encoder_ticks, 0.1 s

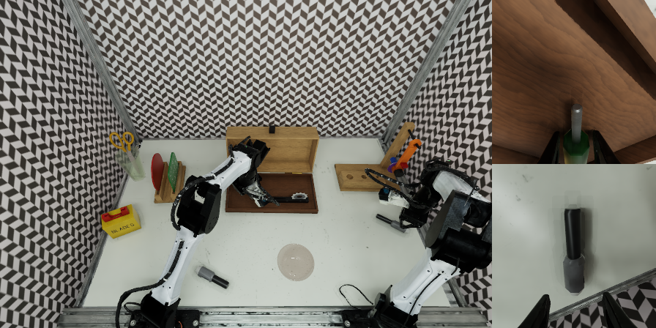R joints -30 106 76 -59 -1 -86, 297 -470 62, 0 0 -100, 84 -55 0, 50. L joints -30 144 126 -68 -8 112, 449 76 20, 12 9 -99, -62 79 -1, 33. Camera -119 57 879, 63 1 -77, 0 -100 -2
1706,3257,2917,1375,2041,1067,50,1711,3683,3484,1278,1954,3324,33

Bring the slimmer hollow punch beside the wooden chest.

1706,3257,2917,1375,2041,1067,50,1711,3689,3501,1269,1955,3324,0
